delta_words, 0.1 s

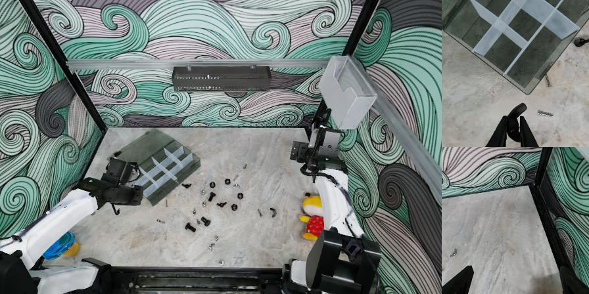R 319 621 506, 16 64 76, 98 0 -21, 92. L -323 741 384, 5 91 40, 100 -2 -8, 14. Camera 866, -1 76 64, 100 1 0

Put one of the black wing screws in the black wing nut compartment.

R right 0 L right 1 up 3 away 26 tipnear 7 cw 12 tipright 1 close 14
